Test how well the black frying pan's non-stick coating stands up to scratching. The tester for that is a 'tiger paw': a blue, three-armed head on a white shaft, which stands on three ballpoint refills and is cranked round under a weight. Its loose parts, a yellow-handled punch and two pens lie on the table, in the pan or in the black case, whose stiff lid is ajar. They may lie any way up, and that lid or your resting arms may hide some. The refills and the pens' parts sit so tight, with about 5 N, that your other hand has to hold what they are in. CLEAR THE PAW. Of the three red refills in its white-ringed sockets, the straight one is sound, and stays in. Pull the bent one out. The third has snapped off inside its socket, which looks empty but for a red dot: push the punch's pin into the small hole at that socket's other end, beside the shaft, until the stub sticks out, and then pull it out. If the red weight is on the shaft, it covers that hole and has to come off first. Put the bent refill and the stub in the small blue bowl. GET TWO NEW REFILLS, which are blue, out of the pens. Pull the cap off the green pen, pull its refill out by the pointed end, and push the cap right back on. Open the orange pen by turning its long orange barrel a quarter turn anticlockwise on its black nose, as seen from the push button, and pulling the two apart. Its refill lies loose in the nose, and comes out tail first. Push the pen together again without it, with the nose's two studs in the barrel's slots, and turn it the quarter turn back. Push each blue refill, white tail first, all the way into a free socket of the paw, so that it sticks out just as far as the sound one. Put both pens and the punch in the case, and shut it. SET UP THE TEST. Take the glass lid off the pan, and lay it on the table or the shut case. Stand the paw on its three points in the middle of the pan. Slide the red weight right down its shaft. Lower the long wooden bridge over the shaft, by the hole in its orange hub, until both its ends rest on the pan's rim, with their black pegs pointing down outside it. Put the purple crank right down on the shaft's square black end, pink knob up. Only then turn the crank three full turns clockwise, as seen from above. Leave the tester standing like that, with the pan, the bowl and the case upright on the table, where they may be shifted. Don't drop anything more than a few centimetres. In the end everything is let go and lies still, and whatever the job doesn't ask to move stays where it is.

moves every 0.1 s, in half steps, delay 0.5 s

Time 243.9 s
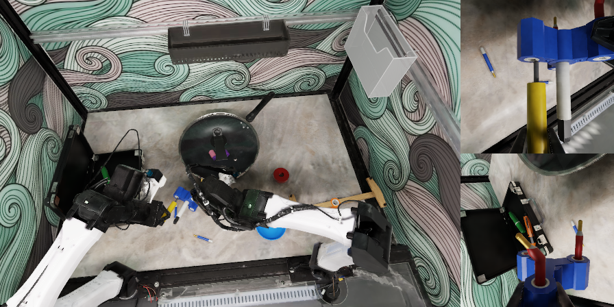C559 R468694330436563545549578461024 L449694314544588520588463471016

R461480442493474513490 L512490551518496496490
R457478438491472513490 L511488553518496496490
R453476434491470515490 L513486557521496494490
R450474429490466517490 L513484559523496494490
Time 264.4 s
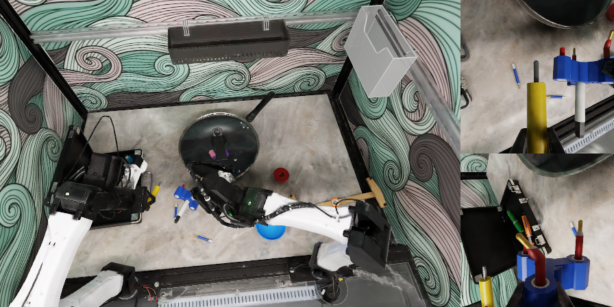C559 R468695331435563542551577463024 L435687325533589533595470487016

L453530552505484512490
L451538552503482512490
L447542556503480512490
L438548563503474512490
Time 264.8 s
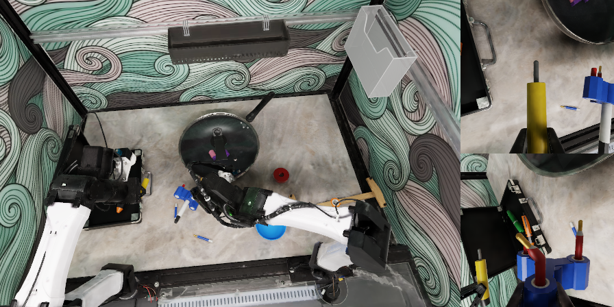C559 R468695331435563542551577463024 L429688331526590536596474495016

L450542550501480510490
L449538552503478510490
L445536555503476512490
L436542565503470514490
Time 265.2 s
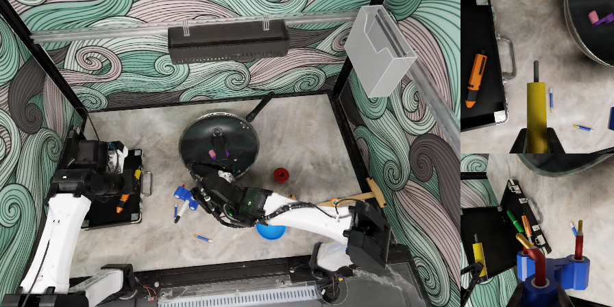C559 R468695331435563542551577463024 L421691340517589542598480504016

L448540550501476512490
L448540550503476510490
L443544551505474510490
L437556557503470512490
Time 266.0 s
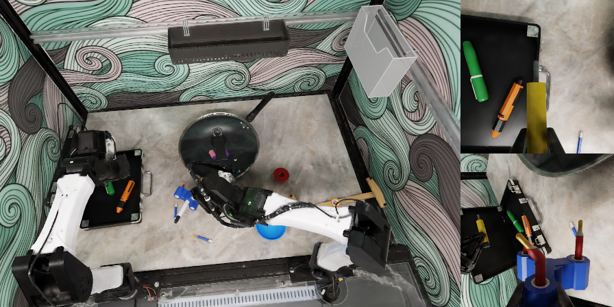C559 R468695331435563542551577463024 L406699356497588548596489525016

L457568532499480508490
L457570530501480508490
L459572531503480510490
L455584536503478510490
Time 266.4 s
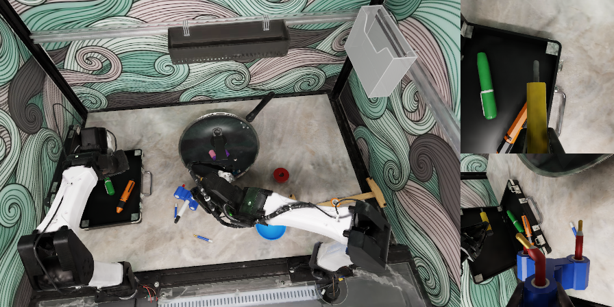C559 R468695331435563542551577463024 L400706364489587549594493534016

L464572525499482508490
L468570517501486508490
L473564514501488506490
L475570510501488506490
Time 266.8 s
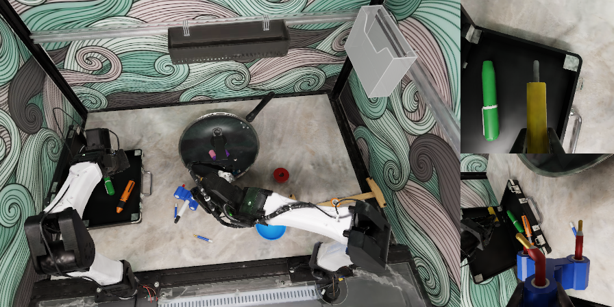C559 R468695331435563542551577463024 L394715369482586548591496542016

L480564502498490504490
L484556497498492504490
L486548497500494504490
L489548493498496504490
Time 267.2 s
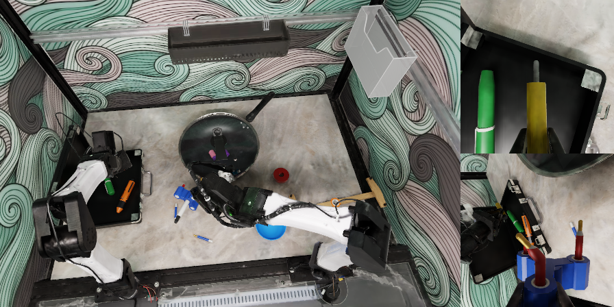C559 R468695331435563542551577463024 L391726374476584548588498548016

L491550489496496502490
L491546487494496501490
L491540487494496501490
L491540487494496501490
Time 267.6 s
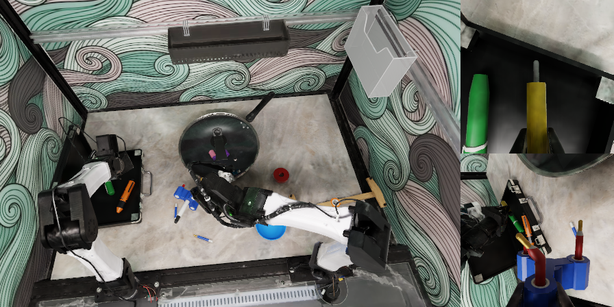C559 R468695331435563542551577463024 L389731376474584548587498549016

L491544485494496501490
L491546483494496501490
L494544481494496501490
L493536483494496501490
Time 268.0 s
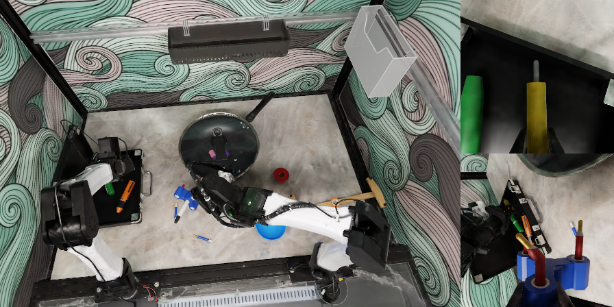C559 R468695331435563542551577463024 L389734376474583549587498549016

L493530485494496501514
L493528485494496501514
L493528483492496501512
L493530483492496501500
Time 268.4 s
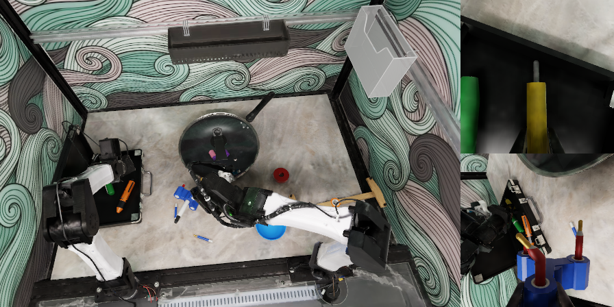C559 R468695331435563542551577463024 L389737376474583549587498550016

L494528481492496501500
L495520486494498501500
L497508494
hold
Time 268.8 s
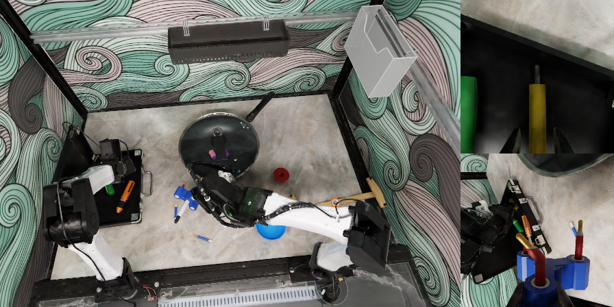C559 R468695331435563542551577463024 L389737376474583549587498550028

hold
hold
hold
hold
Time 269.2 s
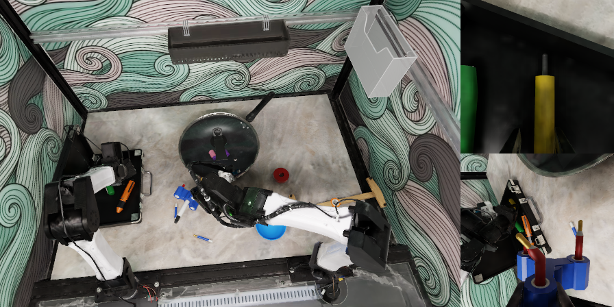C559 R468695331435563542551577463024 L388740374473584546586500551028

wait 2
R500502500504498498490 L502490496
R502502500508498499490 L505480492
R504504502520492496490 L513458483498498496500
R506508504533488493490 L522434472497498494500
R508508505543484490490 L539422465491492485500
R506498504551482492490 L551420466488488477500
R505488508555480495490 L569430468483486466500
R503484510557480495490 L578444461475484460500
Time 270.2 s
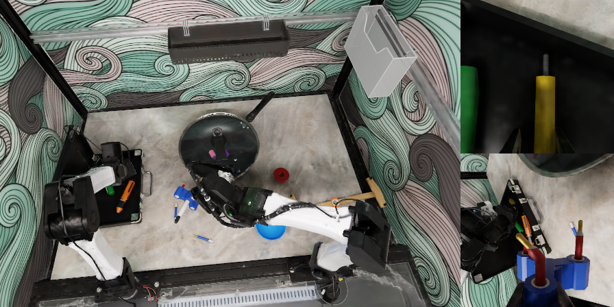C559 R468696331435563543552578465024 L388740374473585545586500551028

R503482512559480495490 L585452451472480455500
R501482510559480495490 L587452447470478453500
R501482508559480495490 L589454443470478451500
R501478508558480497490 L587456441468478451500
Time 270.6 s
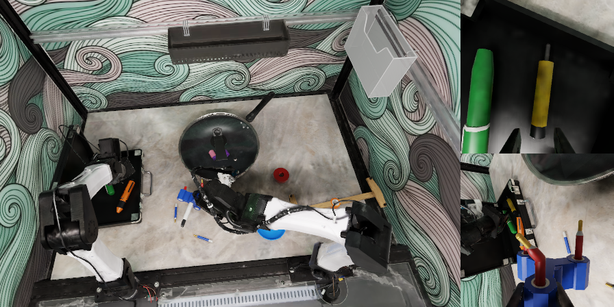C559 R470701331435558548561578487024 L394731369478590538582497557028

R499476508558480497490 L589456441466478451500
R499474508558480497490 L591456442466478451500
R499474508560480497490 L591458442464478451500
R501476508560480497490 L592462438462478451500
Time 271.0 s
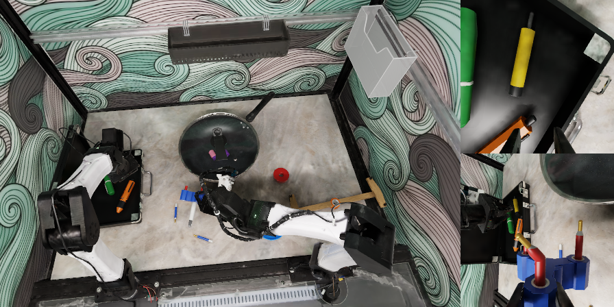C559 R471703332432550554565575513024 L404725365493596525575489566028

R503478508558480497490 L592462440462478451500
R501482508558480497490 L593458440462480451500
R499486508556478497490 L593454442462480451500
R499492506557478495490 L593452442462478449500
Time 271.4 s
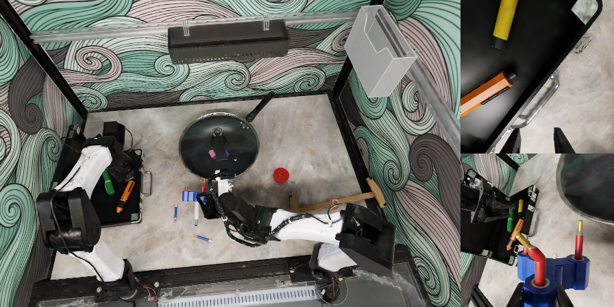C559 R472703332428540557566565538024 L414719360510598514564483575028

R500490502557476495490 L593450442462478449500
R498486500557476495490 L593448442462478449500
R498484498556474497490 L593444444462478449500
R498484496558474497490 L593440446462478449500
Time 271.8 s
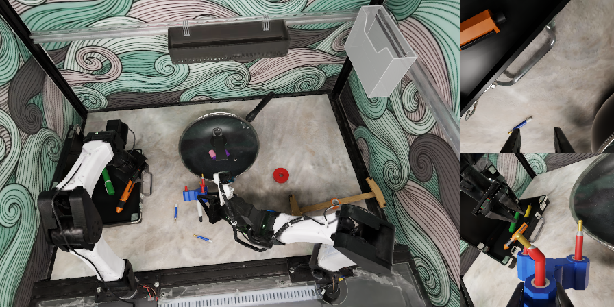C559 R473704333424529558563549559024 L424715355529596502553482583028

R501486494558474497490 L593438446462476449500
R501484492554474497490 L587440445462478451500
R499480492544478500490 L571448450467482461500
R499478490538480501490 L560446453473484466500
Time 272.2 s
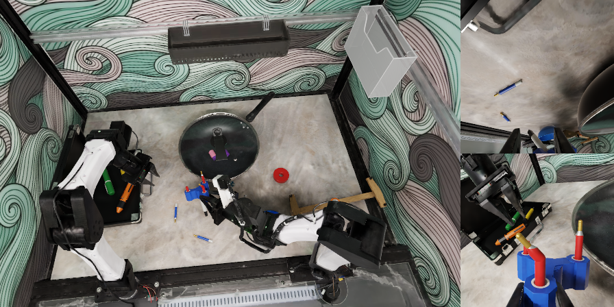C559 R474705334420521556560532573024 L434712350546589495542483589028

R499482488534482501490 L554446456477486468500
R503492488530484499490 L552446458478488470500
R503496490526486498490 L547448464482490472500
R503496490520488500490 L539452469486492477500
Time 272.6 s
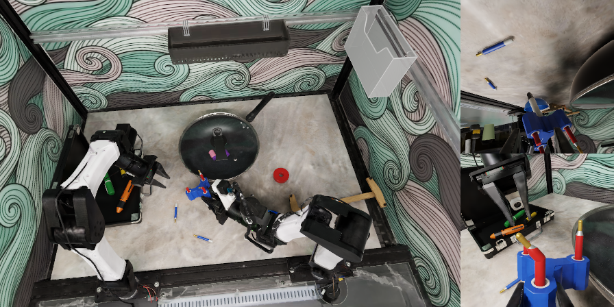C559 R474707335415513552553511584024 L444708346563577489530489595028

R503496490516490501490 L533454471488492479500
R503496490516490501490 L532456473490494479500
R505500492514492501490 L530458473490494479500
R505500492510492501490 L530462474491496483500
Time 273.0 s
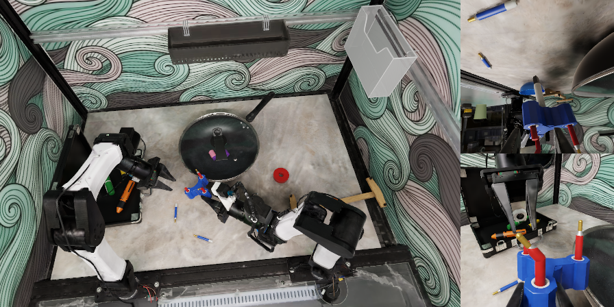C559 R474706335412508547547498588024 L450706343571569486524495597028

R505500492508494501490 L528464476493496485500
R505498492506496503490 L526466478495498488500
R505500492 L526468478495498488500
R505502492 L522468480495498488500
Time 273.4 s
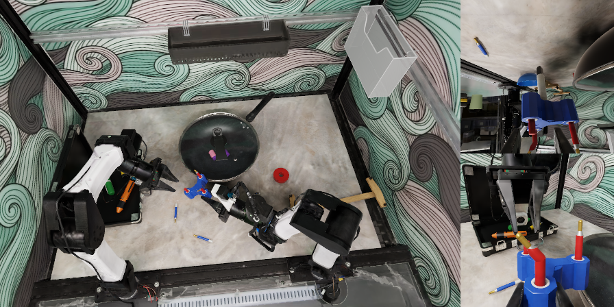C559 R474705335411505545545493589024 L452705341575565486521497598028

R503502494 L518468479495500490500
L516466481495500490500
L516466481495500490500
L516466481495500490500
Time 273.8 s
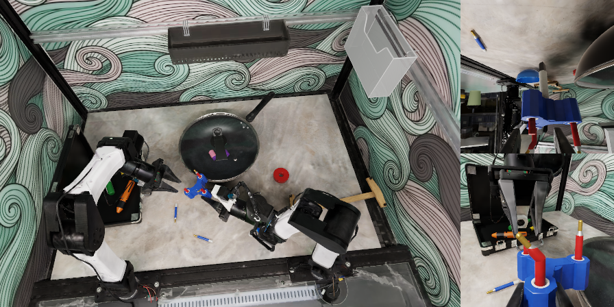C559 R474705335410504544544491589024 L454705341576564486520497598028

L514468481495500492500
R502504500 L507476485497500494500
R500504500 L505486490
L502494498
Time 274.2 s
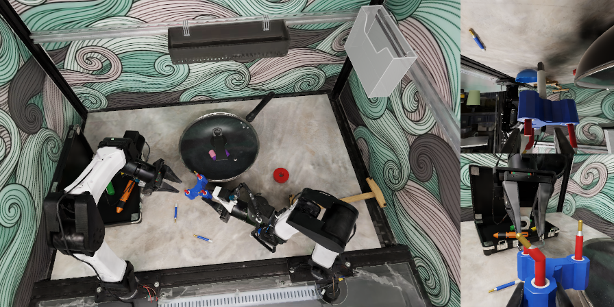C559 R474705334410502543543490590024 L454704341576563486520497598028

hold
hold
hold
L500500504
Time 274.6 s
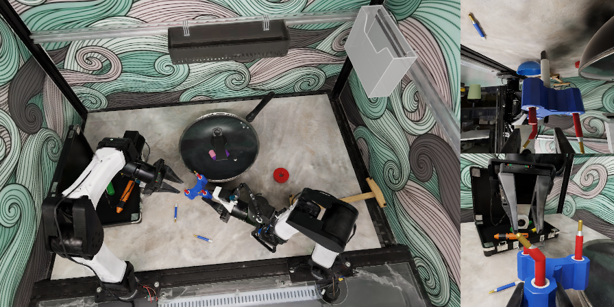C559 R474705334410503543543490590024 L456700338579560485520498598028

hold
hold
hold
L498504502
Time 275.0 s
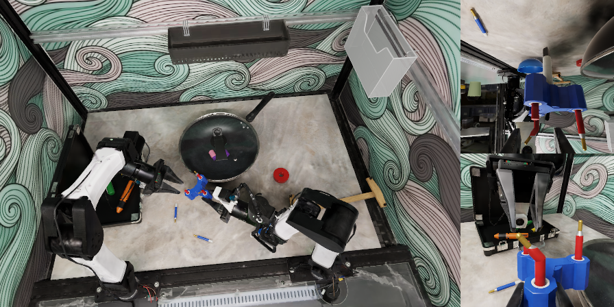C559 R474705334410503543543490590024 L456700338579560485520498598028

L498504502
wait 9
L506506499
L510510497
L516516495500498498500
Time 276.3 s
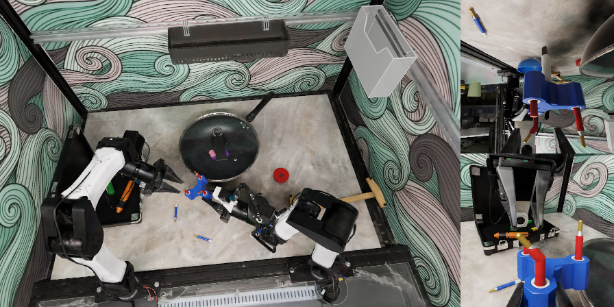C559 R474705334410503543543490590024 L456700338579560485520498598028

L521520492
L519520490
L519510492
L517506493
L517504491500498496500
L519502490
L515500491
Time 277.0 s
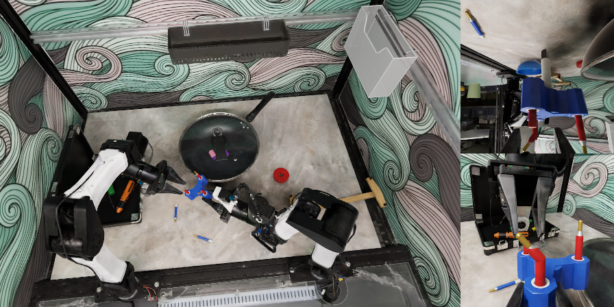C559 R474705334410503543543490590024 L459704338578560485520498598028

L511496491
L507492493
L507492491
L505492490
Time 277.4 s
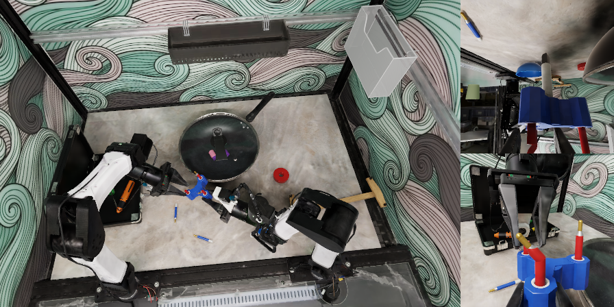C559 R474705334410503543543490590024 L461706338578560485520499598028

L505492488
L505492490
L504492494
L502496498
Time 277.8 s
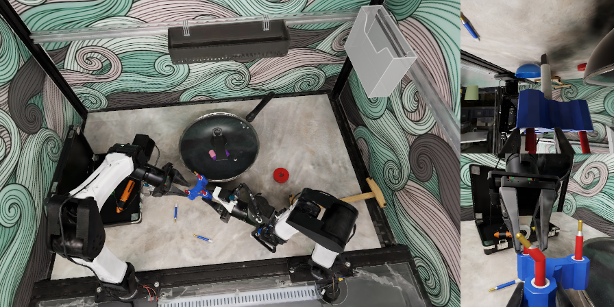C559 R474705334410504543543490590024 L461706338578560486519498598028

hold
hold
hold
L500500500500500500472
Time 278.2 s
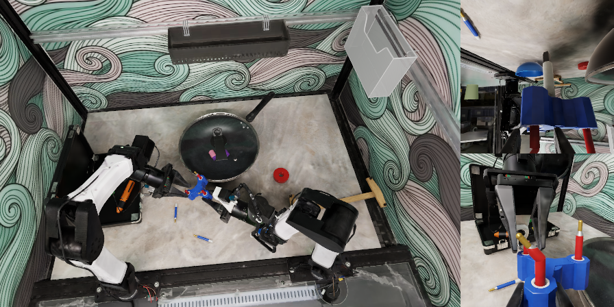C559 R474705334410504543543490590024 L462705337579560486519498598028

L500500500500500500472
L500500500500500500489
L500500502500500500494
L500500502500500500494
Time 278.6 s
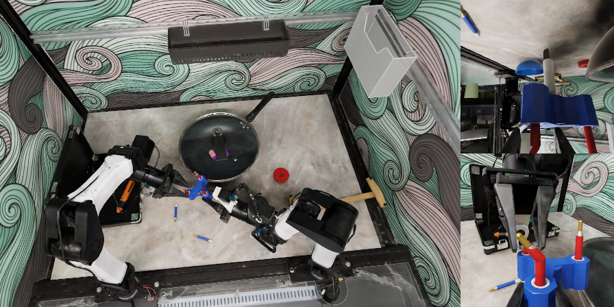C559 R474705334410504543543490590024 L462705337580559486519498598028

L500500502500500500494
hold
hold
hold
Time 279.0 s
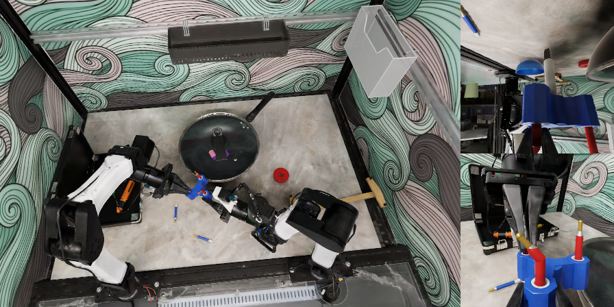C559 R474705334410503544543490590024 L462705337580559486519498598007

hold
R504514500496500496490 L500496502
R506528501495500492490 L502492504502500498495
R508558497490500481490 L501480506504500494495
R512588495484500473490 L503470508507500493495
R514600495481500468490 L505468508509500491495
R519608494479502468490 L505460508509500491495
R521616494479502464490 L505454508509500491495
R521606494481502468490 L505454506509500491495
R519586492484500475490 L506460503507502493495
R515528493495500492490 L500478496
R510496497502500502490 L497490494498502500495
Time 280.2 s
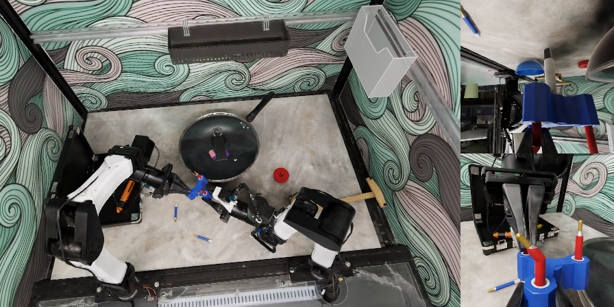C559 R474707334410504544543490590024 L462705337580559486519498598007

R508484497503500506490 L496494496498502502495
R508480497505498508490 L496494496
R508480497505498508490 L496496500500502502495
R508488497503498506490 L496496500
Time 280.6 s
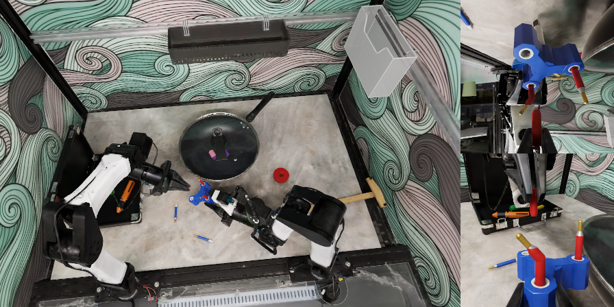C559 R475716334411514543543492590024 L462701338581557488518495598007

R506490497504500504490 L496498502500502504495
R506492497502500504490 L496498502
R506494497502500504490 L496500502
R504492496502500504490 L494504501497502506495
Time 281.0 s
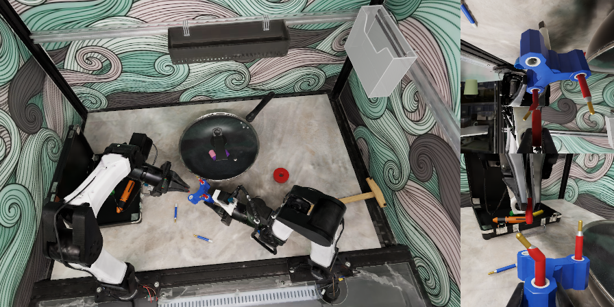C559 R475713334410509544543491590024 L462701337581557486519496598007

R506496497 L494504501
R506502497 L494504501
R506504497 L494506503
R506504497 L496508504
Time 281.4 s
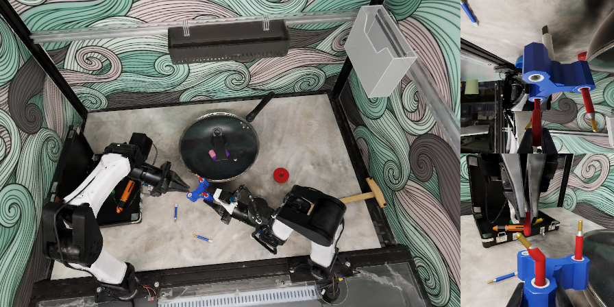C559 R475710334410504544543491590024 L462700337581557486519496598007

R506504497 L496508504
R506506497 L496506502
R506506497 L498504500
R504504496
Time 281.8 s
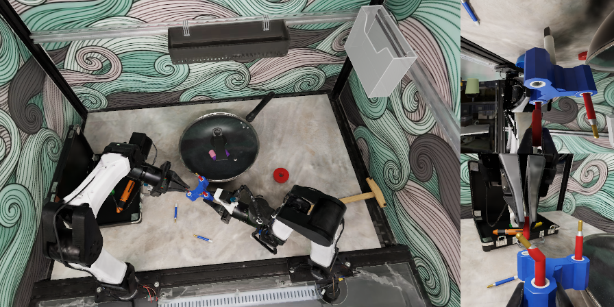C559 R475709334410503544543490590024 L462700336581557485520497598007

R504502498
hold
hold
hold
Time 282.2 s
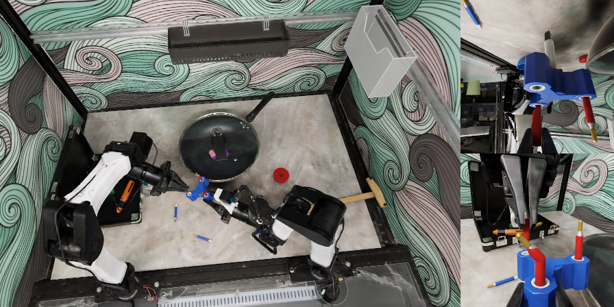C559 R475709334410503544543490590024 L461701337579559485520498598007

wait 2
R508488499
R518478498500502498490
R536458497500504496490
R549452496499506490490
R551466496495506486490
R552486498490504477490
